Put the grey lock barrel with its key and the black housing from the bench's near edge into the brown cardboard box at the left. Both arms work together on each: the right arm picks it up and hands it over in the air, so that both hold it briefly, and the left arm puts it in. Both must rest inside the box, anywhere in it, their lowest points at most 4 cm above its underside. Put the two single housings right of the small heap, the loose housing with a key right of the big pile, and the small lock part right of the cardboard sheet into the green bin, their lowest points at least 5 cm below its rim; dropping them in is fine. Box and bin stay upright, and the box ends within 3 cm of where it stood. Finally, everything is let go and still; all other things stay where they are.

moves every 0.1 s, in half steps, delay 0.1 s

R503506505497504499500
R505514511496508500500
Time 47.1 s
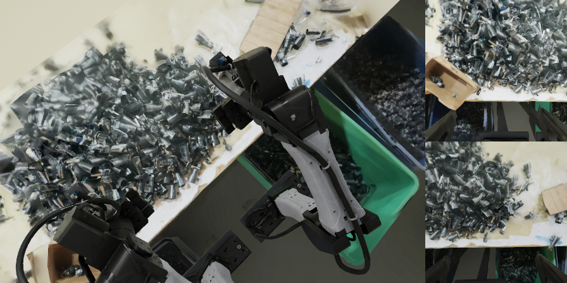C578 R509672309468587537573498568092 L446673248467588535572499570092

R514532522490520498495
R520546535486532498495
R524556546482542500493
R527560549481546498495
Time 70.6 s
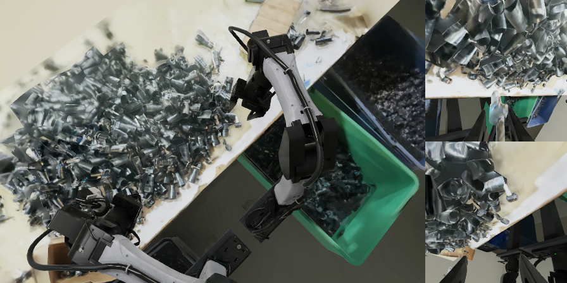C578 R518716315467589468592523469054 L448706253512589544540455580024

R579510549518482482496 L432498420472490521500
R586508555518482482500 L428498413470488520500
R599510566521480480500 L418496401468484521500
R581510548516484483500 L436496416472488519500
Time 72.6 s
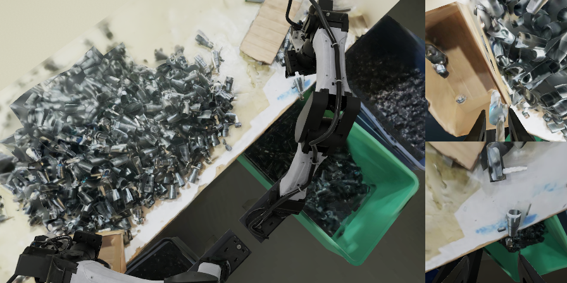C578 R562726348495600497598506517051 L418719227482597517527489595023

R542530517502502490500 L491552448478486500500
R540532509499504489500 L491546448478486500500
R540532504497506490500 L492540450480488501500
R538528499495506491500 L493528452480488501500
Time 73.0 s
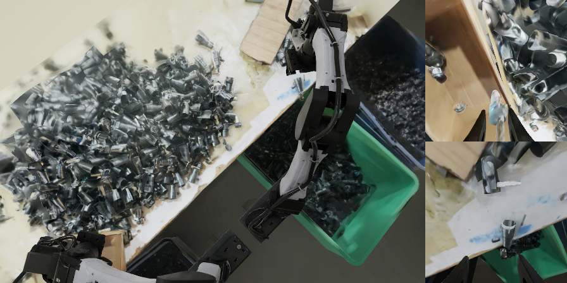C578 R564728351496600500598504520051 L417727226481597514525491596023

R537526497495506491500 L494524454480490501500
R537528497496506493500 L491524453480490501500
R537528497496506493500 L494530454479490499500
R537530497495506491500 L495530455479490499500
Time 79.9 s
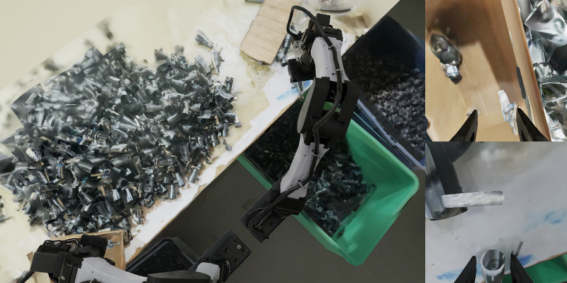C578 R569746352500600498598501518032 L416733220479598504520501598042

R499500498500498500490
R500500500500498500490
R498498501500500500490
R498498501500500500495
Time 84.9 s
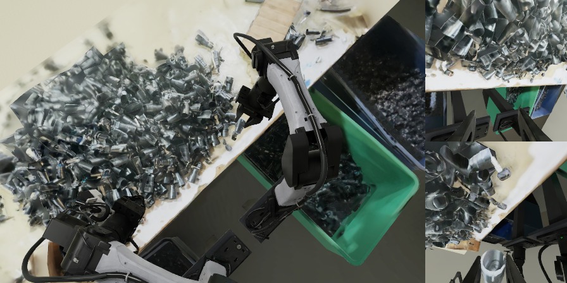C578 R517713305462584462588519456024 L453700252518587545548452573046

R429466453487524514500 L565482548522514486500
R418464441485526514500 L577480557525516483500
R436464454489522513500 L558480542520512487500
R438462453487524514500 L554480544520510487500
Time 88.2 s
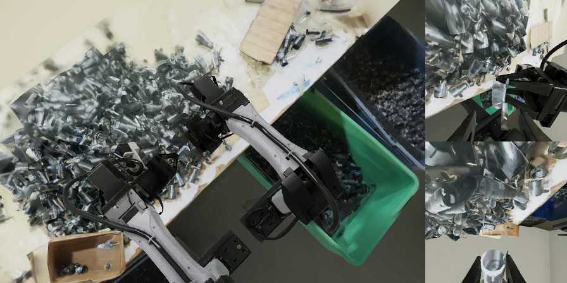C578 R479712287441571462568519429024 L473702279539571559551430550046

R498494496 L513500504502502495500
R499494498 L512500505
R499494498 L509498504
R499494498 L505498502
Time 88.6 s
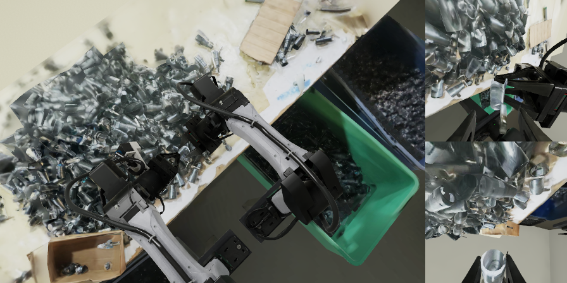C578 R478712286440570461568519429024 L474702279541570559550429550046

R499494498
R499494498
R499496498
R499496498
R499496498
R500496500
R500496500
R500496500
L504508507
L505514511
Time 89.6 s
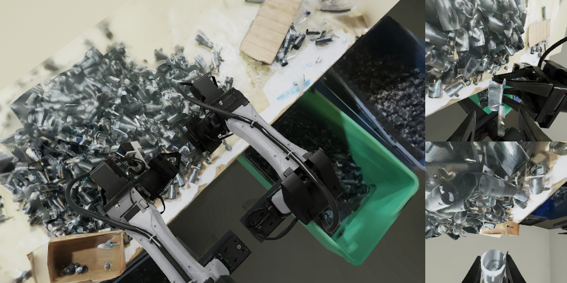C578 R478712286440570461568519429024 L475702280541569559550429549046

L510518511
L506514508
L505514506
L504514507
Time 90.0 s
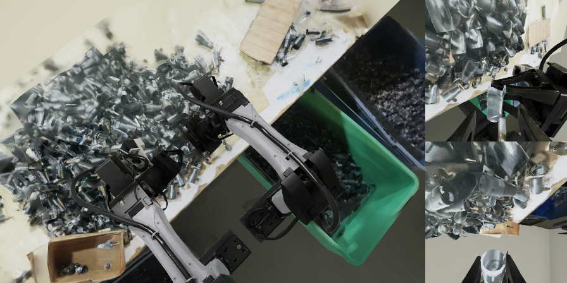C578 R478712286440570461568519429024 L476705282541569559550428548046

L505516506
L504516507
L502512504
L498510501
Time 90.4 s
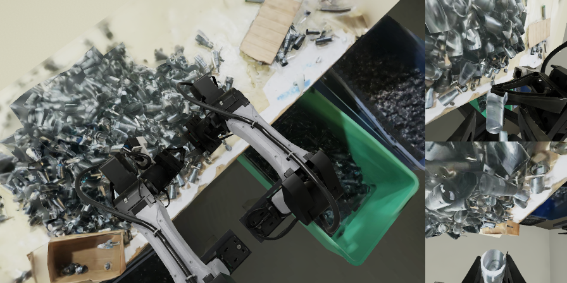C578 R478712286440570461568519429024 L477706283542568560550428548046

L496508497496498500495
L495506498496498502495
L495506498496498502490
L496506497496498502490
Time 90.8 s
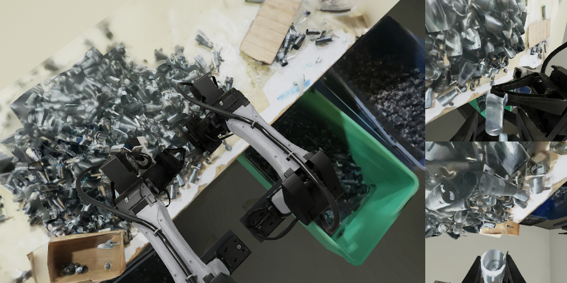C578 R478712286440570461568519429024 L478706284542568560550428548041

L496506497496498502490
L496506497496498502490
L495506498496500502490
L496504500498500501490
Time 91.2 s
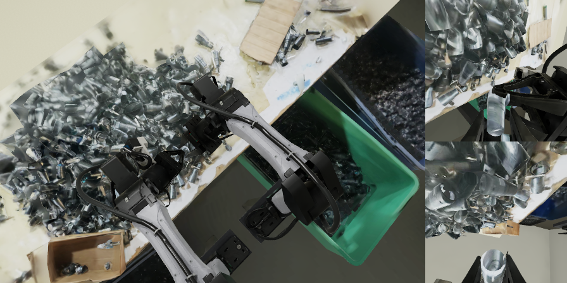C578 R478712286440570462568519429024 L477707283541569559549428549026

L498502501500500500490
L498502501500500500495
L498502501500500500495
L498502501500500500495
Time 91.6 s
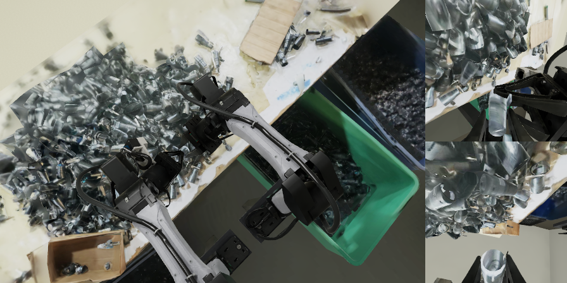C578 R478712286440570462568519429024 L477707283541569559550429549023

L498502501500500500505
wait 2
R498500501500500500521
R498500501500500500521
R498500501500500500512
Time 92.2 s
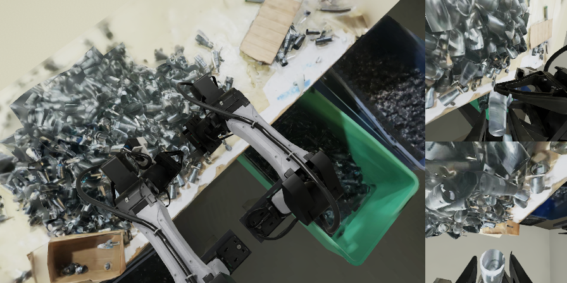C578 R478712286440570461568519429038 L477707283541569559550428549023

hold
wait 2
R506500512504498498500 L488500490496498502500
R514500522507494496500 L477500481493496504500
R528498546514490493500 L457498464488492508500
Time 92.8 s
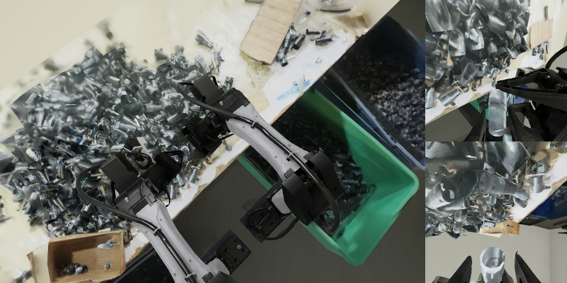C578 R478711286440570461568519429044 L477708283542570559549429550023

R538506566521484489500 L432492452488488515500
R543510575526482489500 L424486453491490522500
R546512577530478489500 L419486452490490525500
R551512577532476488500 L419490447486492525500
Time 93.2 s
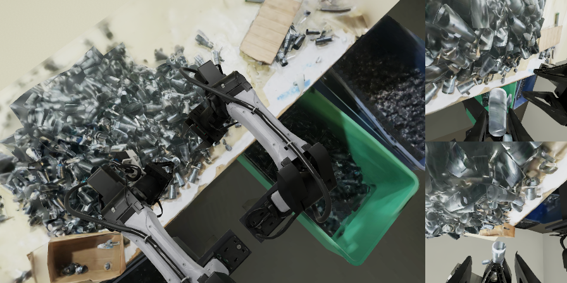C578 R484709294446575462574520435044 L469708274536575556545434560023

R555512582533476485500 L416490442484490526500
R543516561525480487500 L436492459490496523500
R544516560525480487500 L437492456487496523500
R551514564524478485500 L431490450484494522500
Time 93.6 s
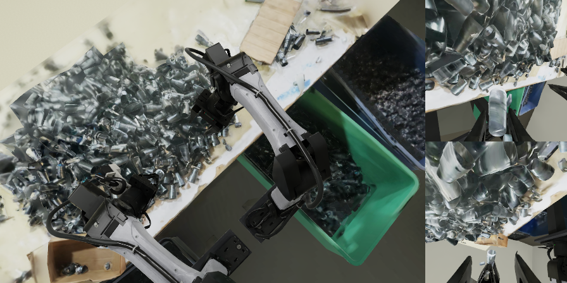C578 R489709303452581466579524444044 L460708267529580553545440566023

R557512576526478485500 L419490438482490523500
R546514559520482485500 L436490454486494521500
R548516559521480485500 L437492451485496519500
R553514563520480483500 L434490446483494520500
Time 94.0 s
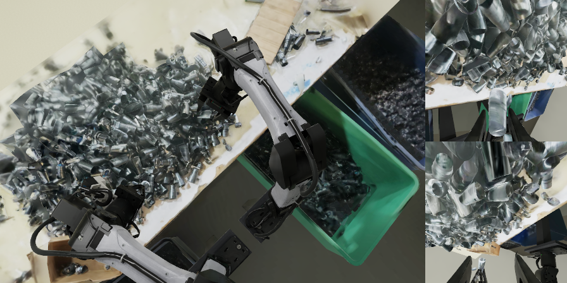C578 R494708312458586471585525453044 L451708260521585549544447573023

R562512576524478481500 L421490435480490522500
R550514558519482484500 L440490450484494517500
R547516557519482484500 L440490448482494518500
R550516562519480484500 L434490442480492517500
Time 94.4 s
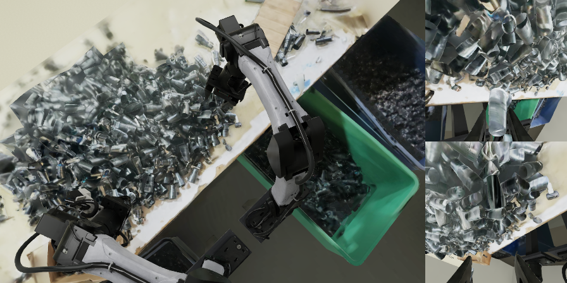C578 R500708321465591477589525463044 L443707253514589544542454579023

R556516575521478480500 L423488429479490520500
R549518556516484483500 L442490444481494516500
R542520555516482483500 L444490443481494516500
R538520561518482482500 L438488440480492517500
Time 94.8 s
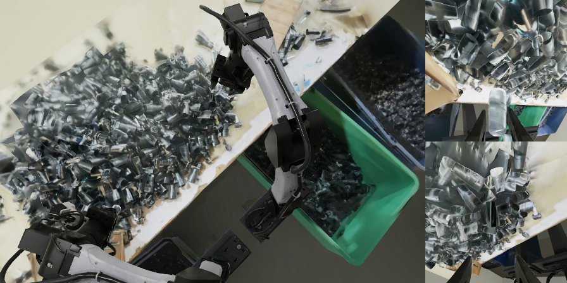C578 R505708330471594484593524473044 L434707245507592538539462584023

R539524572521480480500 L424488427478490518500
R536524553515484481500 L443490442480492515500
R531526556515484481500 L445490441478494514500
R523528567518482482500 L439486437477492516500
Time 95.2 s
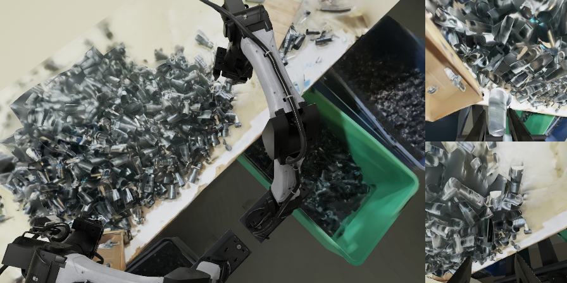C578 R507709338478597491597521484044 L424707237500595531536471589023

R520532578521480480500 L426486426475488517500
R519530560516486483500 L444488439480492513500
R512534563517484480500 L444494439480492513500
R505536576523482479500 L438498435477490516500
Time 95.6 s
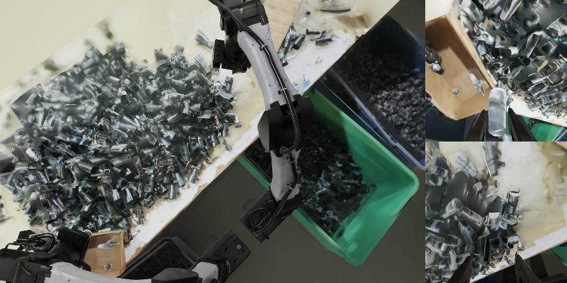C578 R508711346483598497598517492044 L416707230494597525532478592023

R500540579523480479500 L439500434476490515500
R495546574519478477500 L442512440476490515500
R494548580522478477500 L445524445479490515500
R496544572520480478500 L455524451480490513500
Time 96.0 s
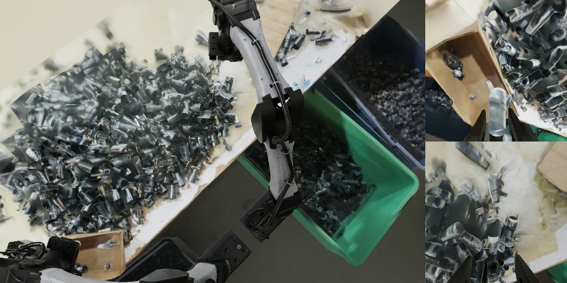C578 R505716358488599508599512502044 L408710224488598518528486595023

R502550560517482480500 L474548457480490506500
R502554557515484481500 L483572466481490503500
R504548547511488483500 L490568471485490501500
R507552532506492486500 L496564475486490498500
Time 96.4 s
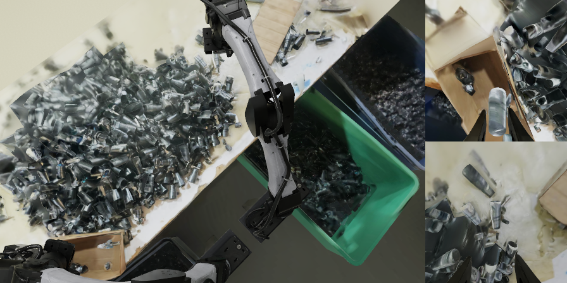C578 R503721367493598516599506511044 L402718221481597513526493596023

R508548525505496488500 L496552479487492500500
R509548518503496489500 L496550479487492500500
R513556504496498488500 L497544481487492500500
R513554503494498488500 L498536483489492501500
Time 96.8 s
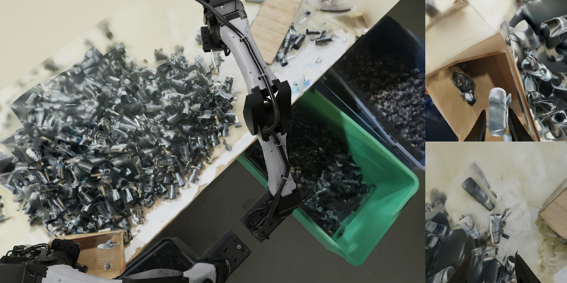C578 R502725371493598521599504513044 L401727220480598510524495597023

R512548501495498489500 L499522485489494501500
R513546503496498488500 L500518487489494501500
R513544503497498490500 L496516488489496501500
R513546500495498489500 L496520488491496500500
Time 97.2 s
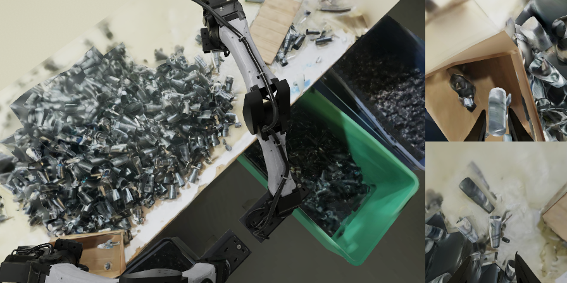C578 R502727372494598521599504514044 L401731219480598508522497597023

R513546500495498489500 L496520488491496500500
R512546501495498489500 L498522487491496500500
R512546501495500489500 L498520487489494501500
R513544500495500489500 L499512489489496501520
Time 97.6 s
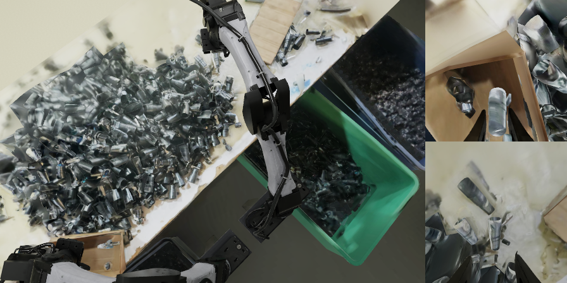C578 R502729372494598521599503514044 L401734219479598508522497598023

R513540500497500490500 L499508489490496498520
R513538500497500490500 L499504489491496500512
R514536497495500489500 L498504487491496500500
R513528498497500490500 L498500487491496500500
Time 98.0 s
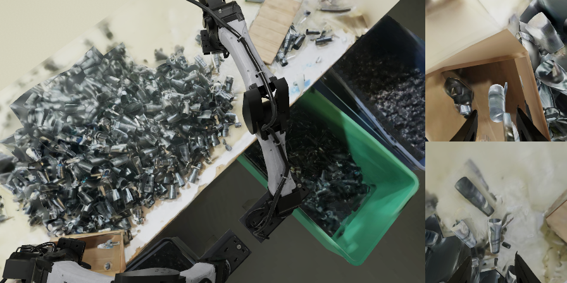C578 R502730372494598520599503514044 L401735219479598507521498598042

R513528500497500490500 L498500487491496500500
R513528498497500490500 L496500488491496500500
R513528498495500491500 L499500489491498500500
R513528498495500491500 L497500490491498500500
R513528500497500490500 L497500490491498500500
R513528500497498490500 L496500488491498500500
R513528498495500491500 L496500488492498502500
R513528498495500491500 L496500488492498502500
R513528498495500491500 L498500487491498500500
R513528500497500490500 L498500487491498500500
R513528500497500490500 L496500488492498502500
R513528498495500491500 L496500488492498502500
R513528498495500491500 L498500487491498500500
R513528498495500491500 L498500487491498500500
R511542499495498491495 L498500487492498502500
R509556500493498490495 L496500488492498502500
R504572500491496491500 L498500487491498500500
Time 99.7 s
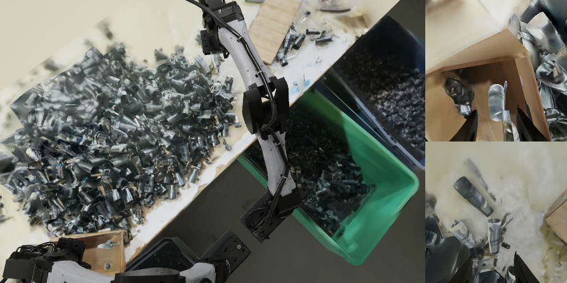C578 R502731372495598520599503514041 L401735219480598507521498598042

R503578501491496491500 L498500487491498500500
R502566499492496493500 L498500487491498500500
R503558496492496493500 L498500487491498500500
R503552496495498494500 L496500488492498502500
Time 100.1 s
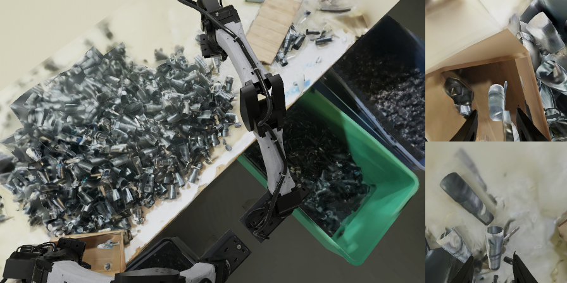C578 R502739372496598517599502515040 L401735219480598506521498598042

R502550499495498494500 L498500492494498501500
R504542495495498494500 L499498494
R504542495495498494500 L498498496
R504536498495498496500
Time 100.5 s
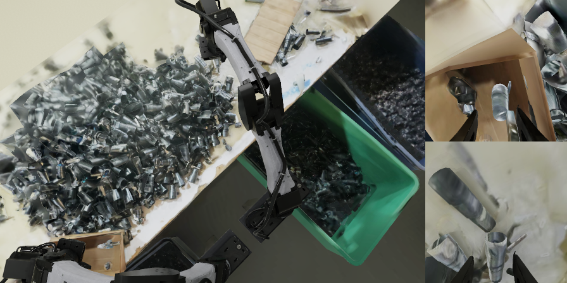C578 R501743372496599516599501515040 L401735218479598504520500598042

R505532497495498496500
R505530497495498496500
R504524500497498495495
R504522500498498496495
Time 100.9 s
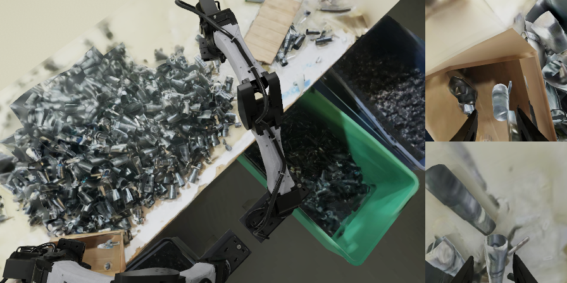C578 R501744372497599515599501515039 L401735218479598504520500598042

R504520500498498496491
R504518500498498496491
R504520500498498496491
R504518500498498496491
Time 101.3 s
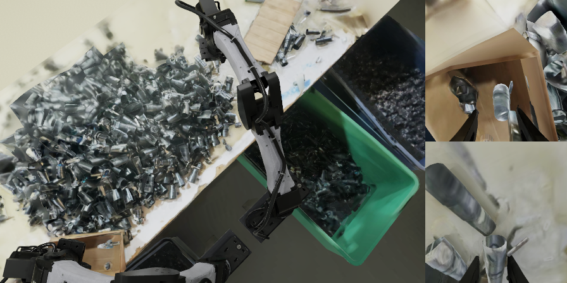C578 R501744372497599514599501515027 L401735218479598503520501598042

R504518500498498496491
R504518500498498496491
R504520500498498496495
R504518500498498496495
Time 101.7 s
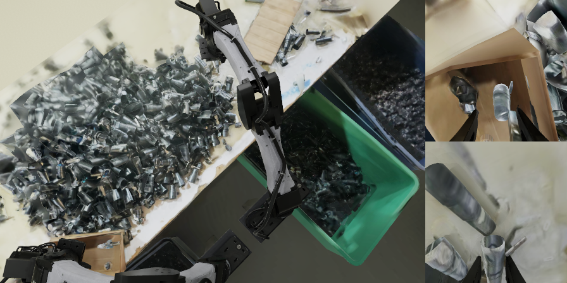C578 R501744372497599514599501515024 L401735218479598503520501598042

R504510498498498496495
R504500498498498496506
hold
hold
